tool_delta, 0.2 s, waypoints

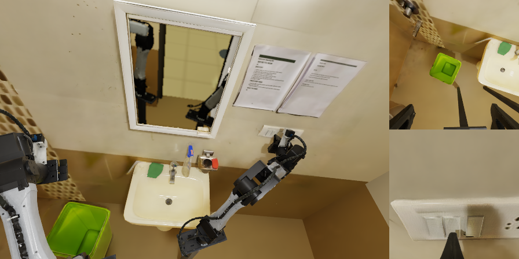R 533 736 640, 3 11 99, 100 2 -3, 0. L -372 659 320, -16 86 48, 96 2 29, 93. Camera 1177, 12 75 65, 99 -16 0

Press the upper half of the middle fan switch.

R502500502500501498500
